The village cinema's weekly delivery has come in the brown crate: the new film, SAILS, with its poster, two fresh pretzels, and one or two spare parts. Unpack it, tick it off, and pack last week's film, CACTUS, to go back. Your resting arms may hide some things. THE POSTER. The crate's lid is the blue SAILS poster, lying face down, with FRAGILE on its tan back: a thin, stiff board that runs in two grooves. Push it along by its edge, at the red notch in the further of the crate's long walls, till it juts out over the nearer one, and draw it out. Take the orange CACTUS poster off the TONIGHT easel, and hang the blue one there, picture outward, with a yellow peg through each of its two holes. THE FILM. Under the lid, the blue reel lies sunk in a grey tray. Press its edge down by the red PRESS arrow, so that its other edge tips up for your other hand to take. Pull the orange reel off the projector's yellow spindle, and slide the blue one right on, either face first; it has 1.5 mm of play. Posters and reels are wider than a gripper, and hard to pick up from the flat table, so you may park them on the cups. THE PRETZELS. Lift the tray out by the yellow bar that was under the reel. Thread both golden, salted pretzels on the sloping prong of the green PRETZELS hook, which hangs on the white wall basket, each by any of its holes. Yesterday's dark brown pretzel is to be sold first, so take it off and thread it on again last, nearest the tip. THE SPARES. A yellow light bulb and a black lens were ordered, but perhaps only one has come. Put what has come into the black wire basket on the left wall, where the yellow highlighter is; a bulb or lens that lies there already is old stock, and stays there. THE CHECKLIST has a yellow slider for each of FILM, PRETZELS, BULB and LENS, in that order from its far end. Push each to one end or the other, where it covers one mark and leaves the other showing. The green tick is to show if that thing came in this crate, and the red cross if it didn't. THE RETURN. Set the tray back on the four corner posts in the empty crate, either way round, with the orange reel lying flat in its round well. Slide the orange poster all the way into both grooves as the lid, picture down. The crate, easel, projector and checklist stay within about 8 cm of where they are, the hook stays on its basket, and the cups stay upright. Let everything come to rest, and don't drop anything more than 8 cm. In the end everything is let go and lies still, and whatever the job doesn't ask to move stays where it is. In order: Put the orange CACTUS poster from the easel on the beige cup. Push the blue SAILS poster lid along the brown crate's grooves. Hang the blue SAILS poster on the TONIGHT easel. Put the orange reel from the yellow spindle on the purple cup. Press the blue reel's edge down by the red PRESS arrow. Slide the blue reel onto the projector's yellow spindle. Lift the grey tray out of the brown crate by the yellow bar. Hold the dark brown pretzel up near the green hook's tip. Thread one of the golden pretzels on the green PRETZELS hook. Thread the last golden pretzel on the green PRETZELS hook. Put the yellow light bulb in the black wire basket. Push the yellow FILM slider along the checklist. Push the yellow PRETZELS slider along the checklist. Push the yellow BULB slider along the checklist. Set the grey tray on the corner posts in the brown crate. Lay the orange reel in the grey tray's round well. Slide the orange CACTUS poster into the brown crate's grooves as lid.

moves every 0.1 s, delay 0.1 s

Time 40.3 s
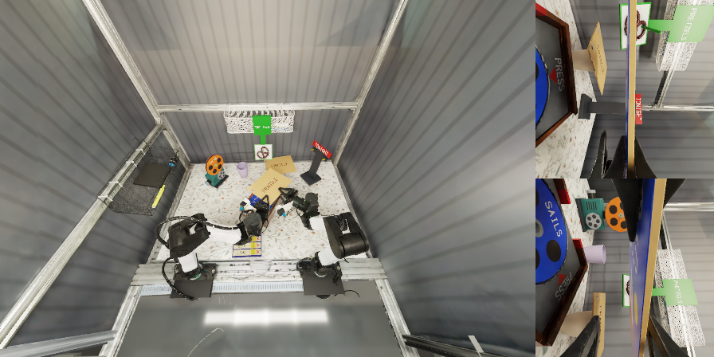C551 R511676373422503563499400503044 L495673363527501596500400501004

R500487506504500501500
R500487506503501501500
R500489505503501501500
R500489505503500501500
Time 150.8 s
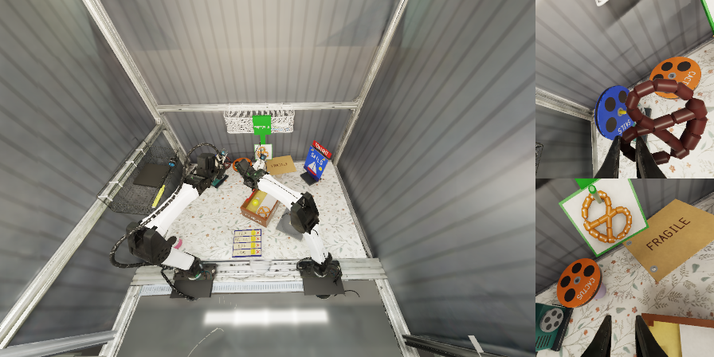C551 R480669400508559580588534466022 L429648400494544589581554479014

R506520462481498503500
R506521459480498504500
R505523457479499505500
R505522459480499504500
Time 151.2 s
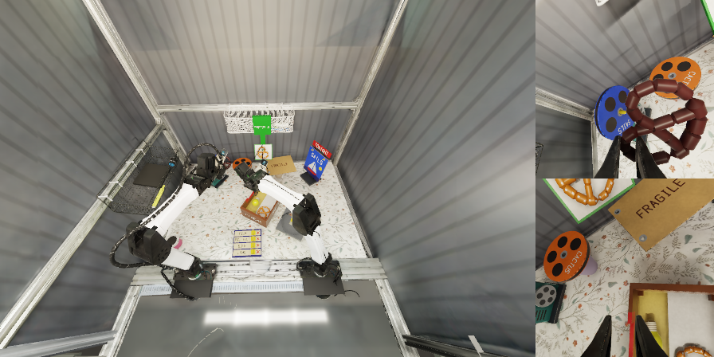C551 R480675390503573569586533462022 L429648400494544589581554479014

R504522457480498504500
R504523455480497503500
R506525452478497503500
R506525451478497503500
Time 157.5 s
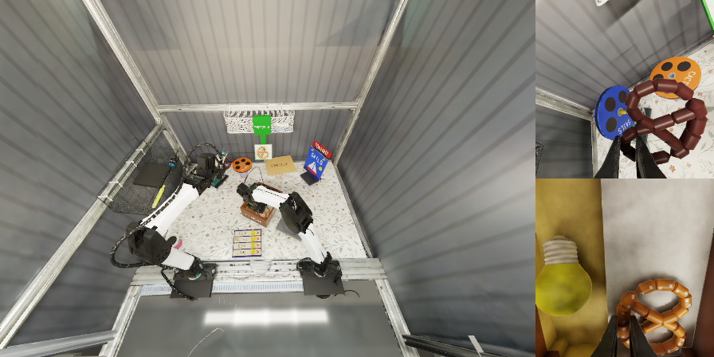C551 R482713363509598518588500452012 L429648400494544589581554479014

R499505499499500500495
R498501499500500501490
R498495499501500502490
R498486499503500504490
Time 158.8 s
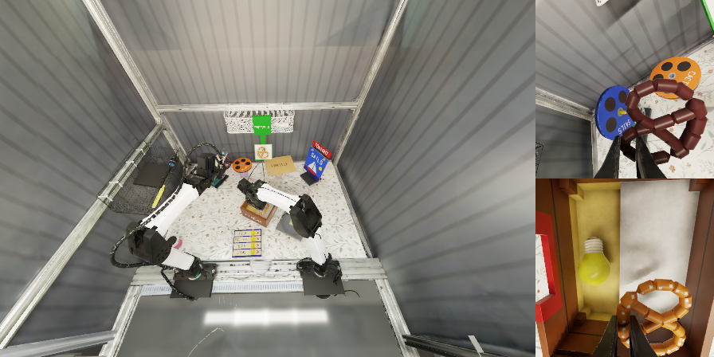C551 R482697364499596529589514457012 L429648400494544589581554479013

R506438533523484491490
R504436538525483490490
R505438539525483489490
R506441540525483487490
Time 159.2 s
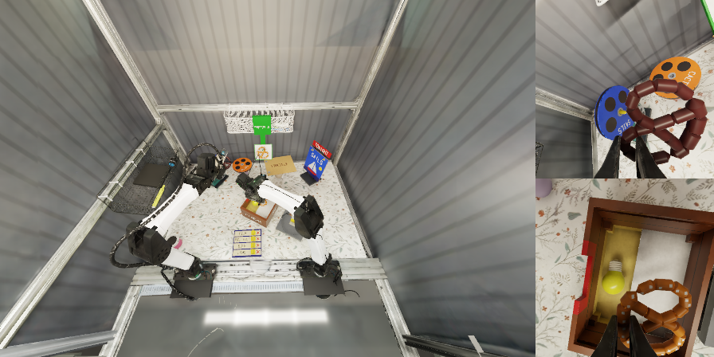C551 R481686372500589545596513475012 L429648400494544589581554479013

R506443540525483487490
R503443541526484487490
R504443543526484487490
R504442544527485488490
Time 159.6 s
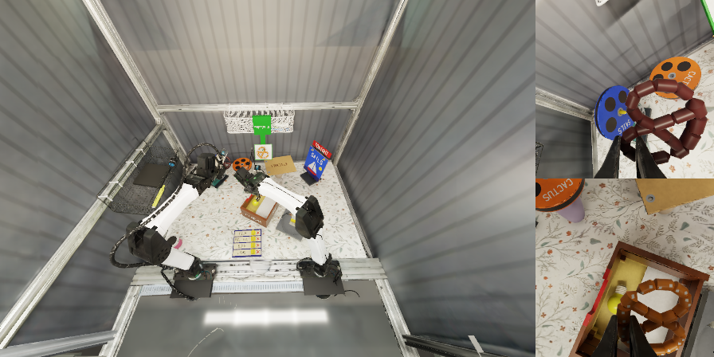C551 R481676381501580560600503495012 L429648400494544589581554479013

R504440545528485488490
R503437544528485488490
R503435541528485489490
R503433539527485491490
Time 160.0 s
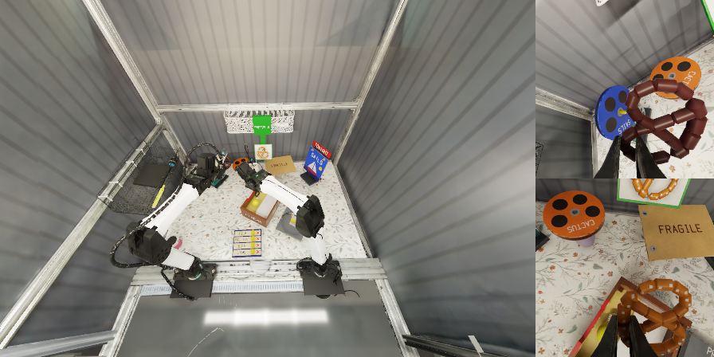C551 R480669392499569573598488513012 L429648400494544589581554479013

R506434536526487492490
R509435534525488493490
R510437534525489493490
R511438534524489494490
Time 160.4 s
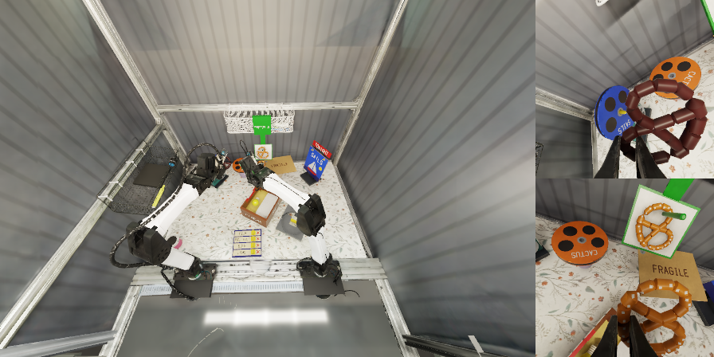C551 R481661402495557582594474524012 L429648400494544589581554479013

R508444525521492497490
R506455522517495500490
R503465519513497502490
R503472520511498503490
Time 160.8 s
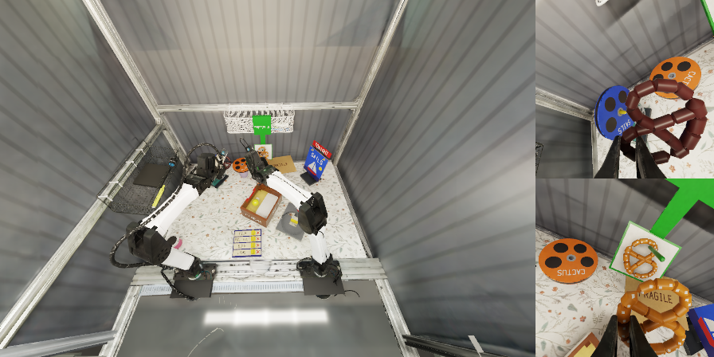C551 R482656409492549587590466528012 L429648400494544589581554479013

R502477520510499504490
R503474517509500505490
R503469514510500506490
R502464513511500507490
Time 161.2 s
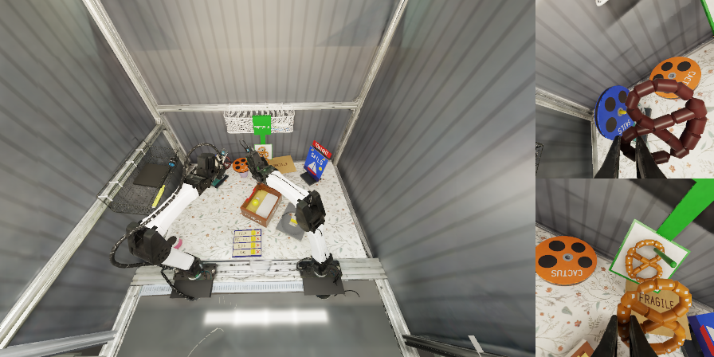C551 R482661413492550586588463530012 L429648400494544589581554479013

R502462514511500507490
R503465514510501507490
R504466515510501507490
R503465513510501507490
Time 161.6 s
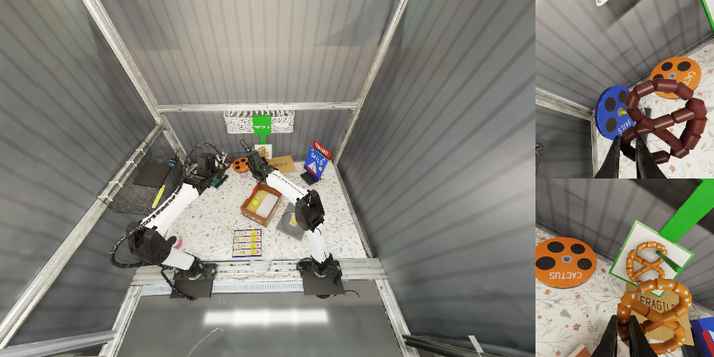C551 R482663415491549586588463530012 L429648400494544589581554479013

R503462511510501507490
R503460509511501507490
R503458507511501507490
R503459507511501507490
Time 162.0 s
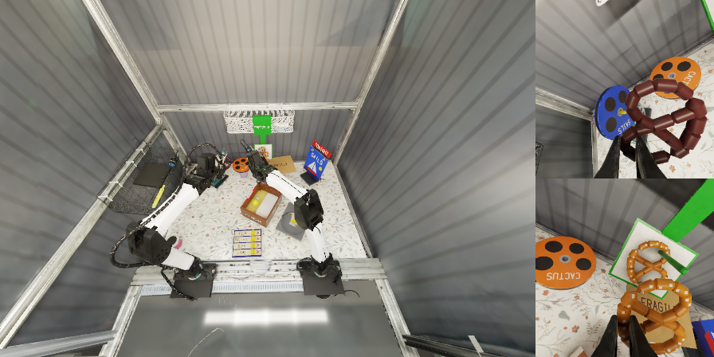C551 R482663416491549587588463530012 L429648400494544589581554479013

R504460506510501507490
R504460506510502507490
R504463505509502506490
R503466503508501505490
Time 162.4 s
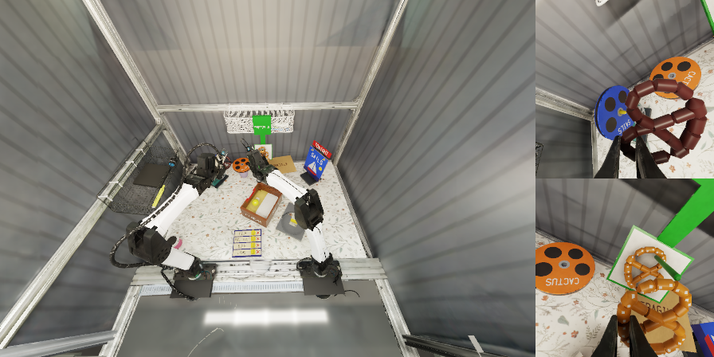C551 R482660418490546588589465529012 L429648400494544589581554479013

R503474500506501504490
R504481498503501502490
R504485497
R503490498
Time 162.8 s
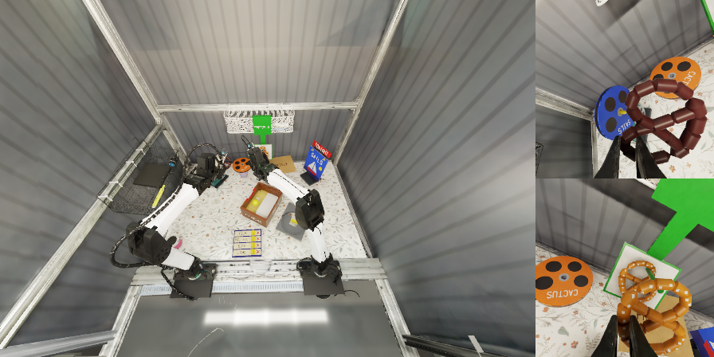C551 R482654419488541590590467527012 L429648400494544589581554479013

R503497498
R502503499
R501506499
R501506499
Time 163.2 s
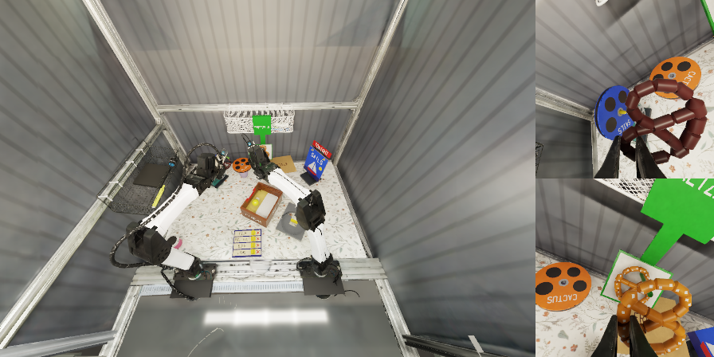C551 R483652418489540591591467526012 L429648400494544589581554479013

R501506499
R500505499
R500504500
R500503500
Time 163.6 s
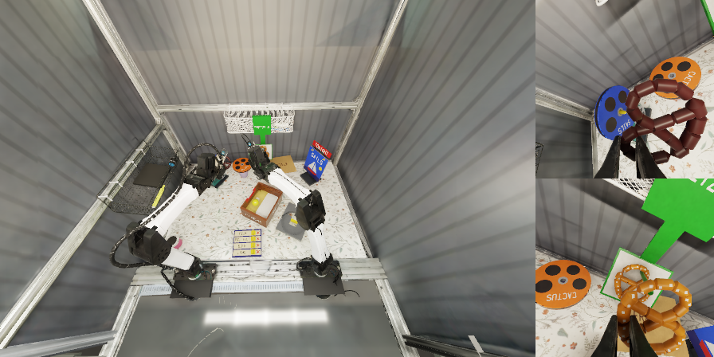C551 R483653418489541591590466526012 L429648400494544589581554479013

R500503500
R500502501
R500502501
R499502500
R499502500
R499502500
R499502500
R499502500
R499502500
R499502500
R499506502
R499510505
R499512507499500499490
R499514510
R498516512499501499490
R496518514
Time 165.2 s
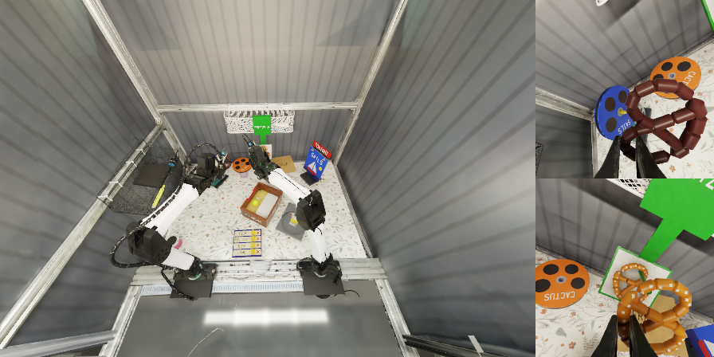C551 R484653419490541591591466525012 L429648400494544589581554479013

R495519515
R496518515
R497516516499501500490
R496514516
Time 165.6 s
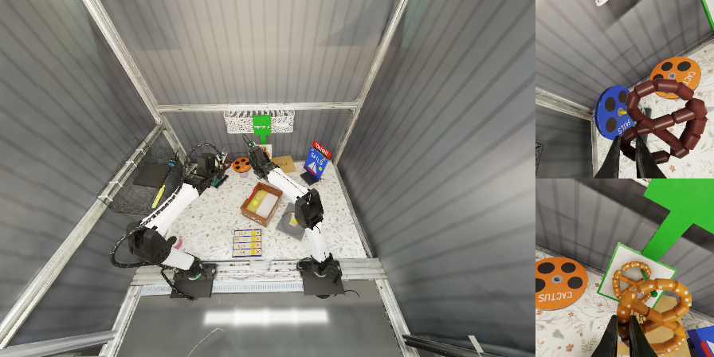C551 R484656421491542590591466525012 L429648400494544589581554479013

R495515517500501500490
R496519517
R496521518
R497521517499501499490
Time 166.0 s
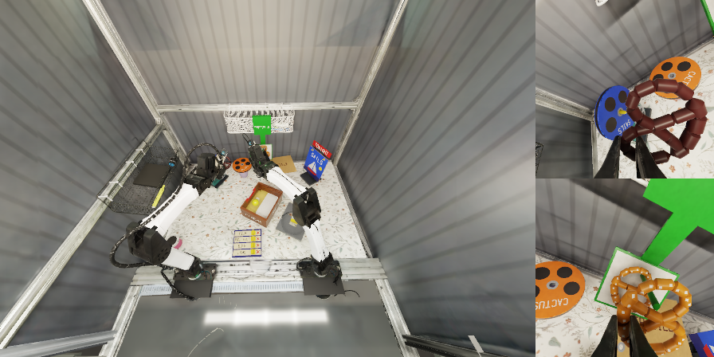C551 R484658425492542591591466523012 L429648400494544589581554479013

R496519516
R495514512
R496514511
R496514511500500500490
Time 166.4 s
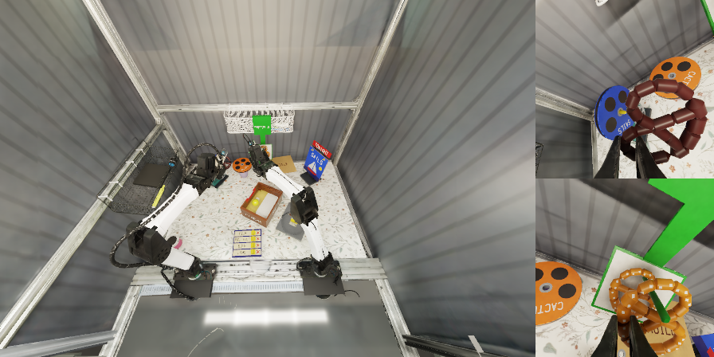C551 R483660428493542591591466523012 L429648400494544589581554479013

R497516513
R496517513499501499490
R496516511
R496514508
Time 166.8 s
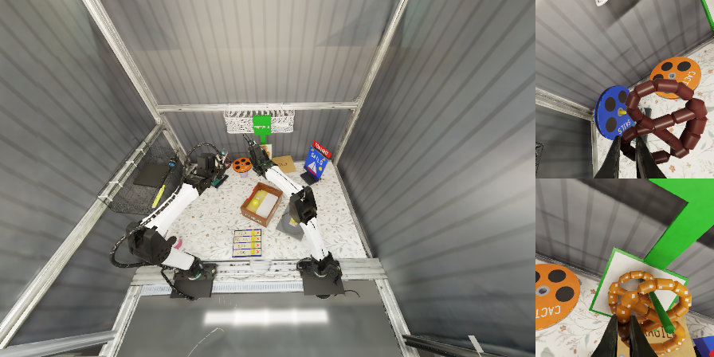C551 R483661430494541591592466522012 L429648400494544589581554479013

R498515505
R498514505
R498515505
R498515505
R499514504
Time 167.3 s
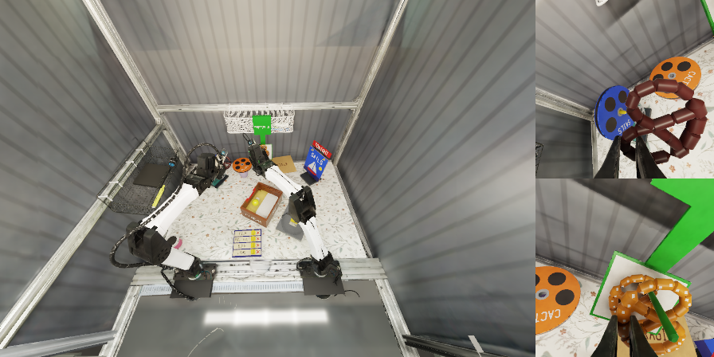C551 R483662431494541591591466522012 L429648400494544589581554479013

R500510502
R501503501
R501498500
R501497500
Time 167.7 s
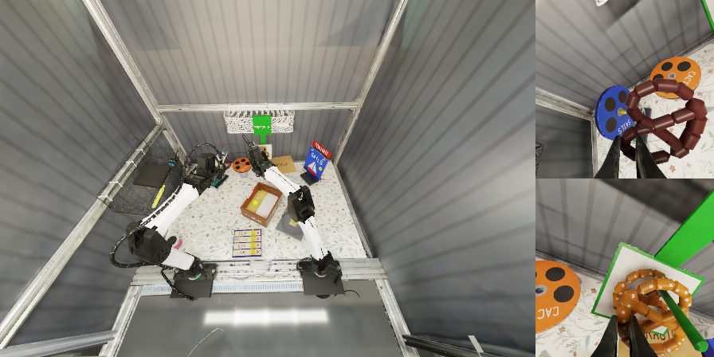C551 R482665432494543590591465522012 L429648400494544589581554479013

R500497500
R500497500
R500498500
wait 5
R500498499501500500514
R500498499501500501510
R500499500501500501507
hold
hold
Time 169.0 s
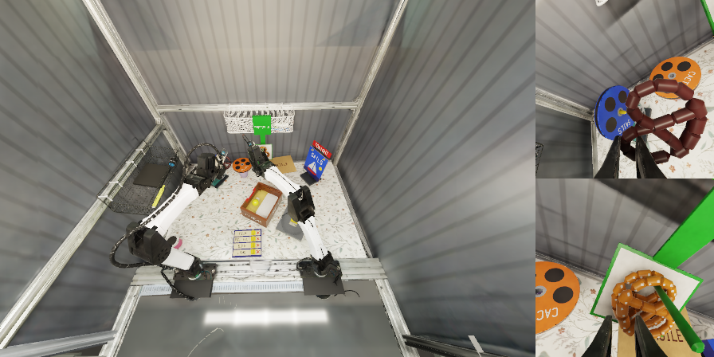C551 R482665432494542591591465522021 L429648400494544589581554479013

hold
R500497495
R499493491500499500500
R497485485501497501500
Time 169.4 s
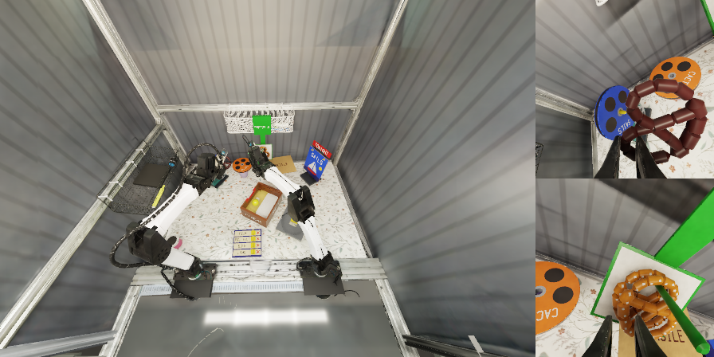C551 R483667432495543590591465522021 L429648400494544589581554479013

R496475481502497502500
R493462474504493503500
R487454468505490504500
R495468462502489502500
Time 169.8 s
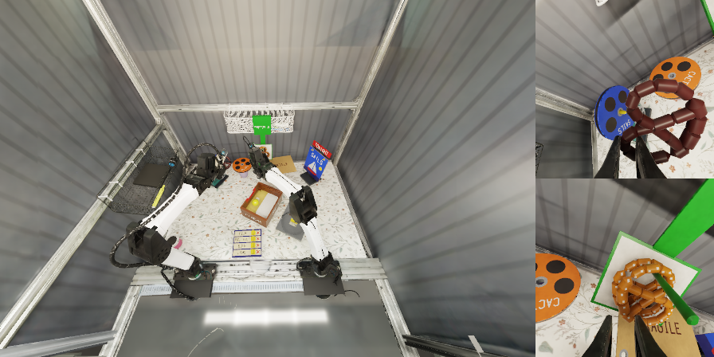C551 R483663426493543590590465524021 L429648400494544589581554479013

R504484461499489500500
R514501462496490498500
R510504471496492498500
R510506472495491498509 L510500502500498496490
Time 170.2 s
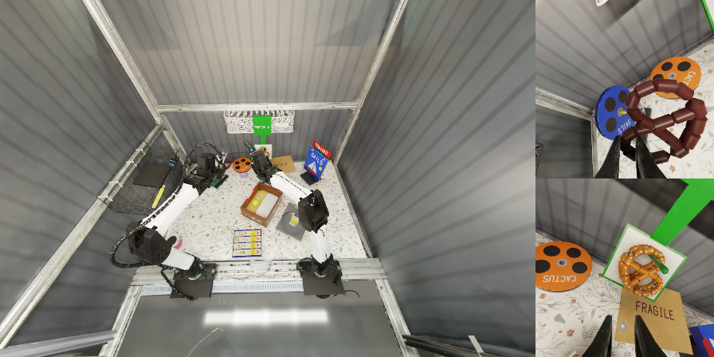C551 R487663414486547587587463534021 L429648400494544589581554479013

R513507472495491498509 L521500505500496493490
R518511467494490497506 L529500508500495490490
R514505473495491498500 L525499507500494491490
R513504473496491498500 L523499506500495492490
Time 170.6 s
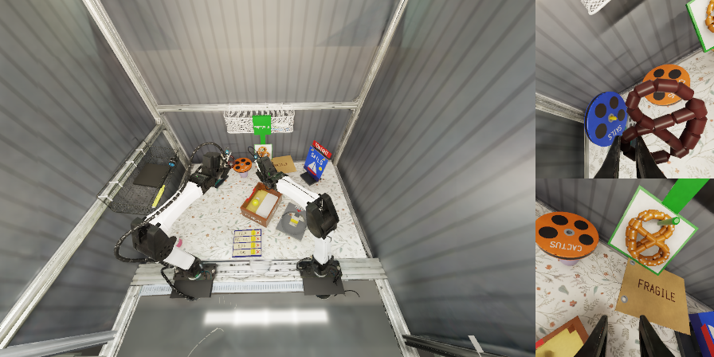C551 R493668405483554583583462542030 L438649402497545589584549478013

R514508471495491497500 L525497506500495492490
R519516465493490496500 L532497508501497492490
R515512472494492497500 L527498506500498494490
R515512471493491497500 L526500506500498494490
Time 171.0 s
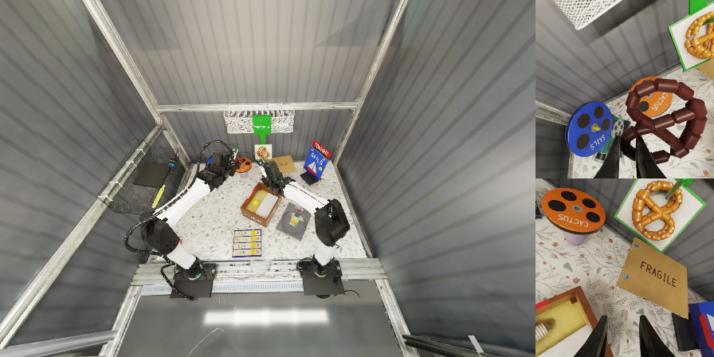C551 R499672397480558579579462548030 L448648404500545590588543478013

R515515469492490496500 L527499507500498494490
R519522462490489495500 L533497509500498494490
R515518467491490495500 L528499507499498495490
R514519467491490495500 L528500506499499495490
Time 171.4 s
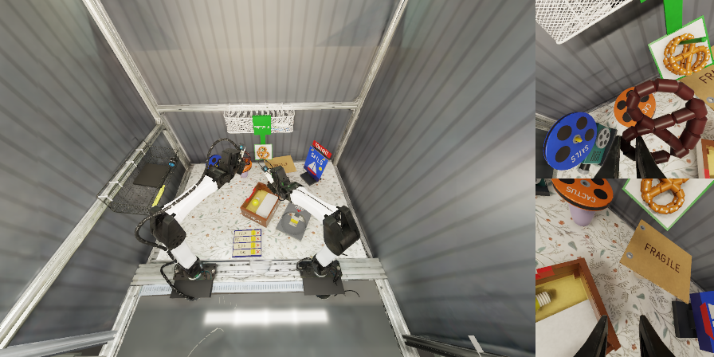C551 R506676388478563574574462555030 L459647407504544590589538477013

R515520465490489495500 L528500506500499495490
R520526460489489494500 L534498508501500495490
R516521465490490495500 L529499507500500496490
R516520465490490496500 L528501509500500496490
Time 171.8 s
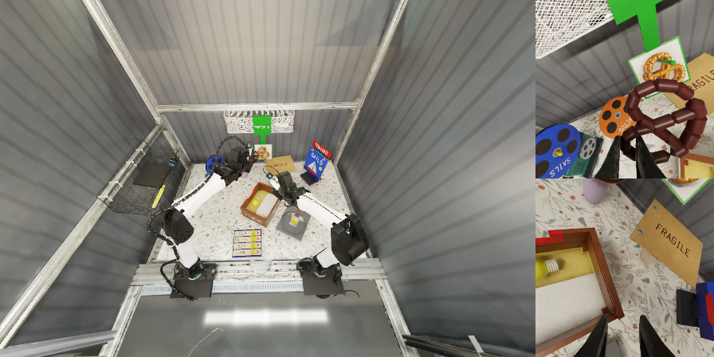C551 R512681379476569568568462562030 L470647409509543590590534474013

R517521464490490496500 L527501512500499496490
R522526459489490495500 L531501514501500495490
R515521466490492496500 L524503510501500496490
R515520467490492496500 L512509511
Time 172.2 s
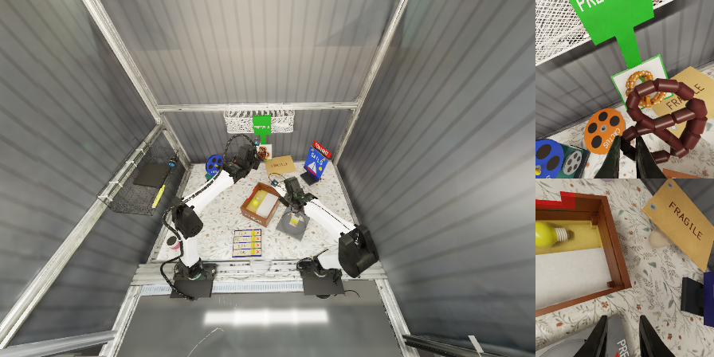C551 R519685371475573563563463568030 L479647413513541590591531473013

R517522465490492496500 L504510516
R523526460489492496500 L502509521
R524528457488491495500 L502509521
R522527457487490495500 L499509520501499499490
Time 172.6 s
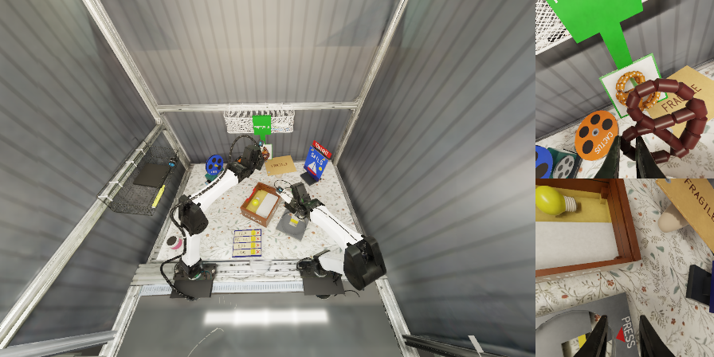C551 R527689363475577559559464572030 L481652417513543589591531472013

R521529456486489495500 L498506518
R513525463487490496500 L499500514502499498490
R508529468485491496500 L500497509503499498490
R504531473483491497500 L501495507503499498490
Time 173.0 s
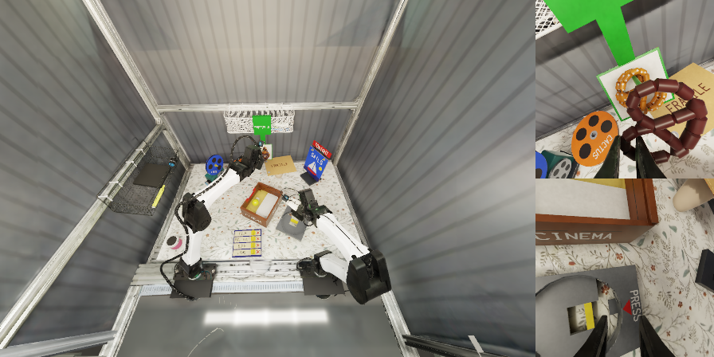C551 R533694355476582553553466577030 L480654420512544589591531473013

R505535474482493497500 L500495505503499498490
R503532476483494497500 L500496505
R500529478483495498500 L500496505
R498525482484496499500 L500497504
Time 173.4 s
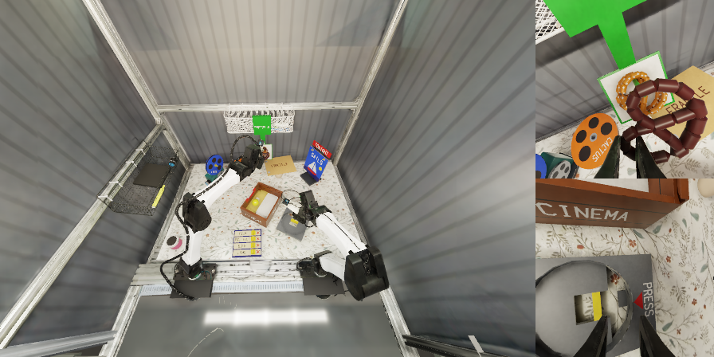C551 R535701352478587544550471582030 L481653420512542590591530473013

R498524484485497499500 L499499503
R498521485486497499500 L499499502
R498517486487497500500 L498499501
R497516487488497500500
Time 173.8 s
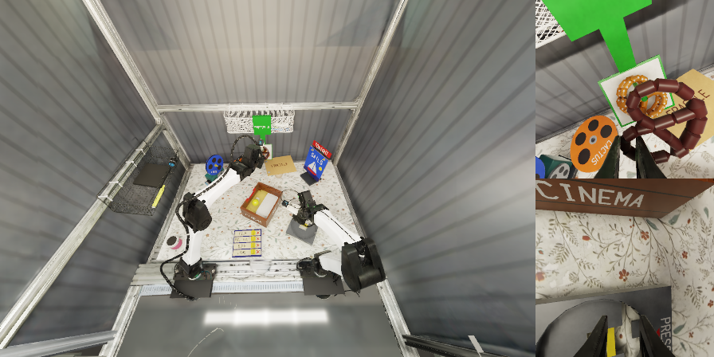C551 R535706351479591537548477584030 L481653421512541590592530474013

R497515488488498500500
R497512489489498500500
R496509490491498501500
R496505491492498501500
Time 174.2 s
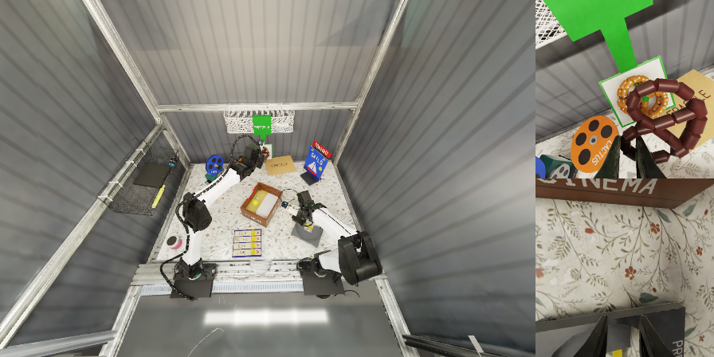C551 R536709350481593532548480585030 L481653421512541590592530474013

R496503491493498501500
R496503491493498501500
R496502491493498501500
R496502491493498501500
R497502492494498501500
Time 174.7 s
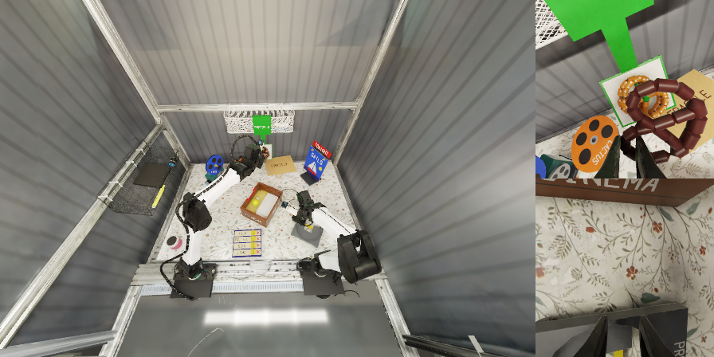C551 R535709350480593530548482586030 L481653421512541590592530474013

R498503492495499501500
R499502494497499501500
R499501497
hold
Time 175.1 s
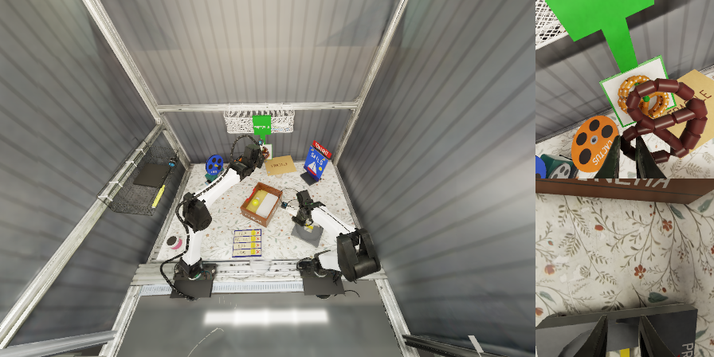C551 R535710348479594526547486587030 L481653421512541590592530474013

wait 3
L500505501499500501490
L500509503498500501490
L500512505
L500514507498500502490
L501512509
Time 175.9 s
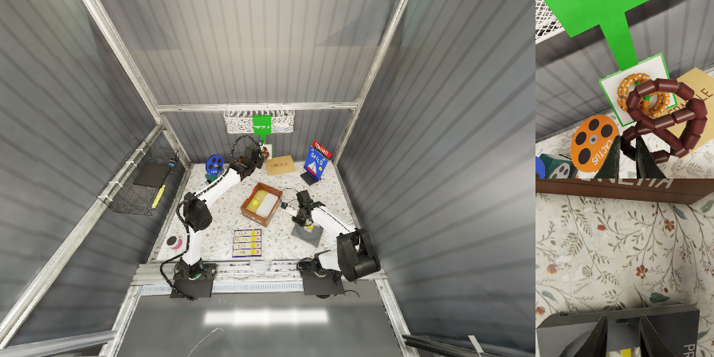C551 R535710348479594526547486587030 L480656422511542590592531474013

L501508510
L502505510500500500490
L501503510
L502504510500500500490
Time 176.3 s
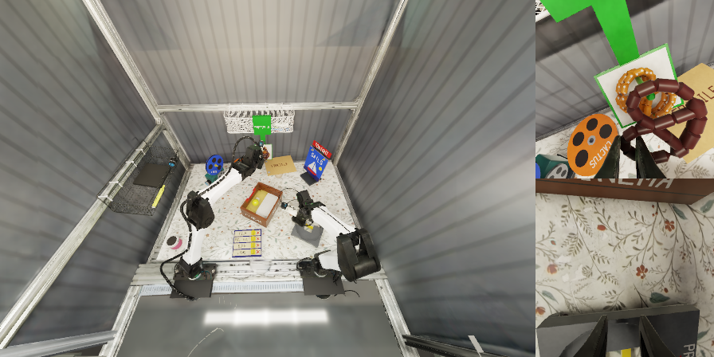C551 R535710348479594526547486587030 L480659425510543590592531475013

L502505509
L502507510500500500490
L502508510
L502507509
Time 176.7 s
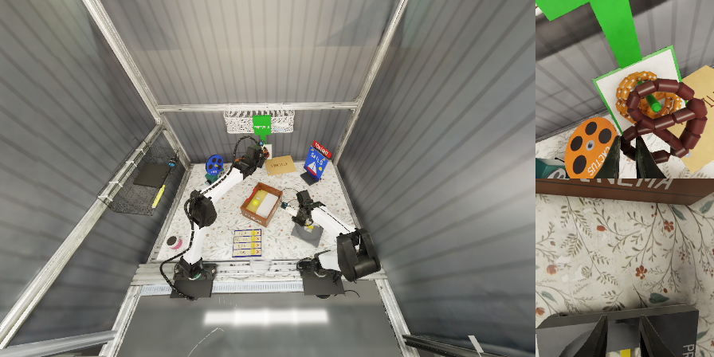C551 R535710348479594526547486587030 L480661428509543590592531476013

L502504507
L502503506500500500490
L502503506
L502504507
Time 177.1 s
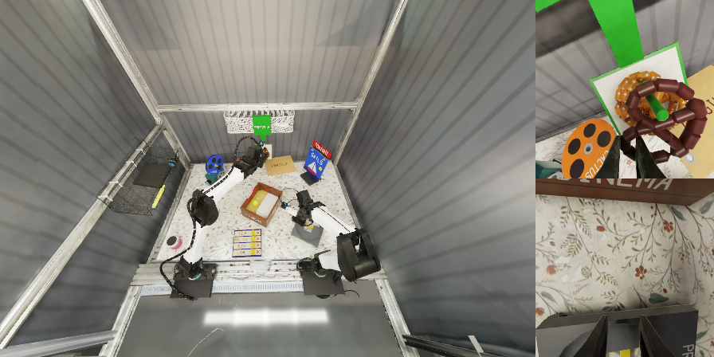C551 R535710348479594527547486587030 L481662430509543590592531477013

L501506507
L501505506
L501503503
L501502501
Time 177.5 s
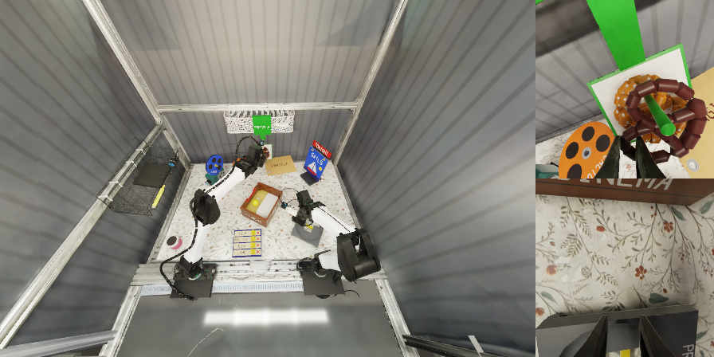C551 R535710348479594527547486587030 L481663432508542590592531477013

hold
hold
L501501500499500500514
L501501500499500500510
L501503499499500501507
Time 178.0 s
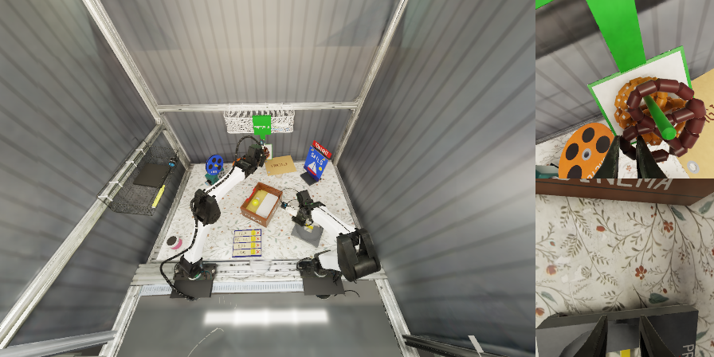C551 R535710348479594527547486587030 L481662433508541591593530478024

L500505498
L500506498
L500505499
L500505499
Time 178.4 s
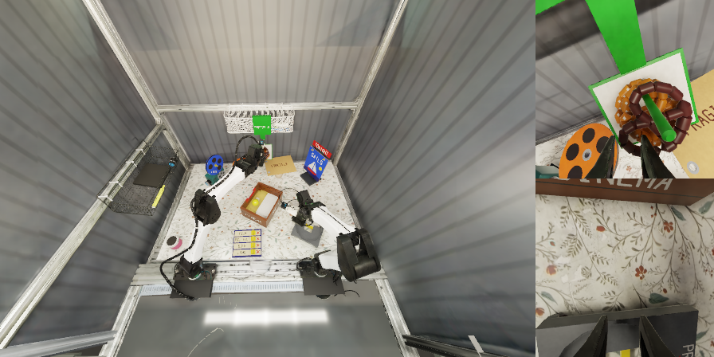C551 R535710348479594527547486587030 L481662432508542590592531477023

L500501495
L500497491499501500500
L499493484
L497486479
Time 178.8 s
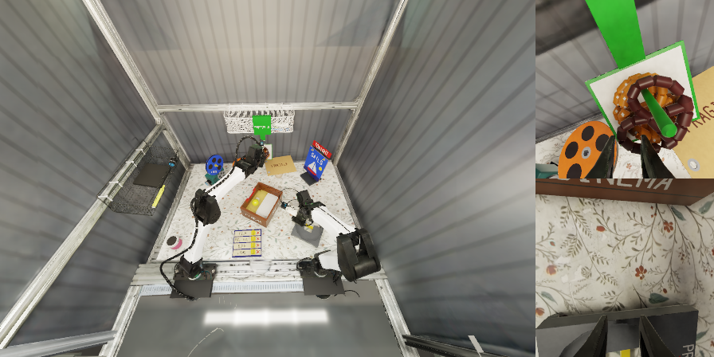C551 R535710348479594527547486587030 L480667432507545589592532476023

L492474468499498495500
L490467460498495492500
L491472454495491488500
L494480451493487485500
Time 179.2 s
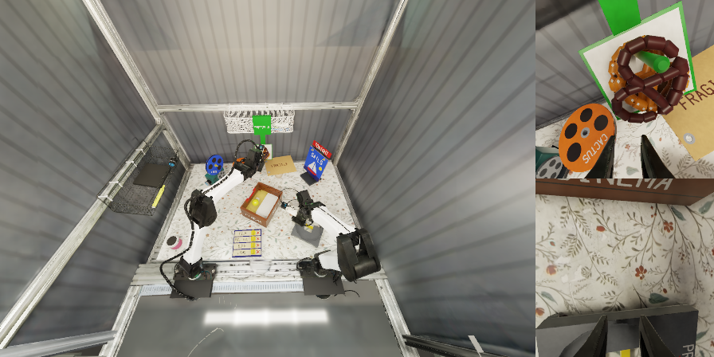C551 R535710348479594527547486587030 L478666423506551586593529477023

L495488460494488487500
L495502461491487487500
L493509460489485487500
L492504467491487489500
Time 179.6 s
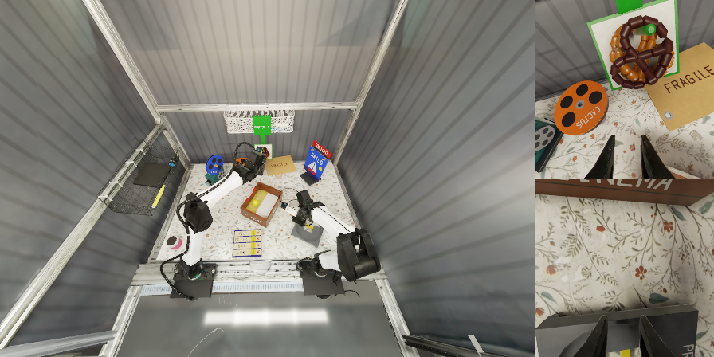C551 R535710348479594527547486587030 L479669412503559581597517485023

L493502463491486487533
L493501460490485485533
L493497465492487488517
L495500463491487487500
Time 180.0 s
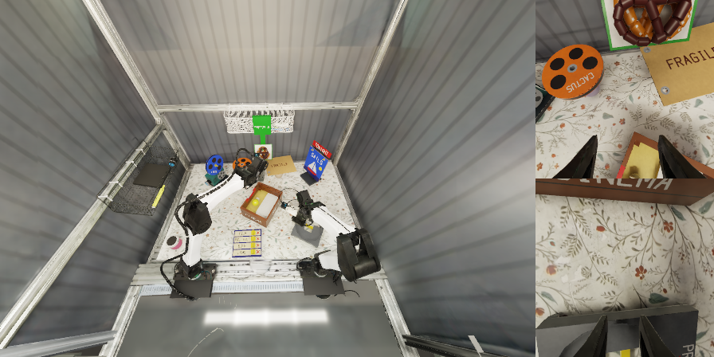C551 R535710348479594527547486587030 L479675403499568574600506495055

L496505459489486486500
L495502465491489489500
L496504462490488487500
L497506459488486485500
